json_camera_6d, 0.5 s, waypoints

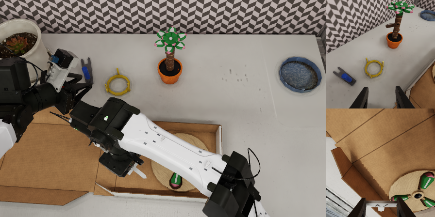R -90 136 759, 2 47 88, 57 -73 38, 41. L -209 -66 778, 61 -34 72, 72 61 -32, 38. Camera 851, 0 -46 -89
{"right": {"position": [-0.090, 0.136, 0.759], "rotation": [-0.822, -0.496, 0.278, 0.569, -0.731, 0.377], "gripper": 0.041}, "left": {"position": [-0.209, -0.066, 0.778], "rotation": [0.327, -0.714, -0.619, 0.722, 0.611, -0.323], "gripper": 0.038}}

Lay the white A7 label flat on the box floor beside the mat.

{"right": {"position": [-0.085, 0.148, 0.813], "rotation": [-0.685, -0.636, 0.355, 0.729, -0.607, 0.317], "gripper": 0.029}, "left": {"position": [-0.208, -0.066, 0.778], "rotation": [0.324, -0.722, -0.611, 0.718, 0.608, -0.338], "gripper": 0.038}}
